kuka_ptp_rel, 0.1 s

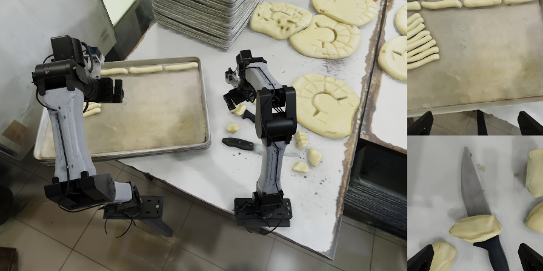R joints 8 119 94 -59 -3 -22, 415 -166 67, 9 6 -99, 50 -87 0, 94. L joints 13 77 99 -85 6 11, 274 274 316, 47 0 -88, 1 -100 1, 94. Camera -174 -36 925, 46 2 -89, 1 -100 -1

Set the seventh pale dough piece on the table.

R: PTP_REL {A1 0.00, A2 0.62, A3 -1.47, A4 2.04, A5 0.04, A6 0.29}
R: GRIP(94.6)
L: GRIP(94.6)
